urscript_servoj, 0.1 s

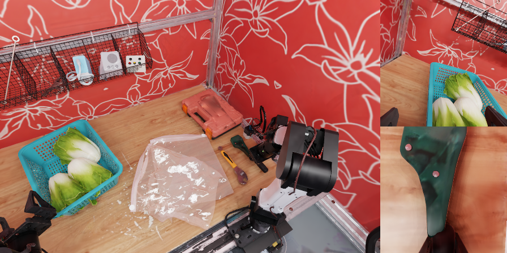R joints -46 83 36 -29 -14 -45, 207 -462 18, 36 -1 -93, -1 -100 1, 22. L joints -15 37 10 25 -24 -21, 284 293 214, 99 15 -3, 15 -92 36, 94. Camera -88 2 742, 59 -32 -75, -47 -88 1
servoj([-0.8101, 1.4540, 0.6370, -0.5019, -0.2400, -0.7815]) # right
rq_move(194) # right
servoj([-0.2692, 0.6501, 0.1764, 0.4416, -0.4130, -0.3669]) # left
rq_move(0) # left

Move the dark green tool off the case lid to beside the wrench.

servoj([-0.8154, 1.4671, 0.6143, -0.4370, -0.2974, -0.7982]) # right
rq_move(255) # right
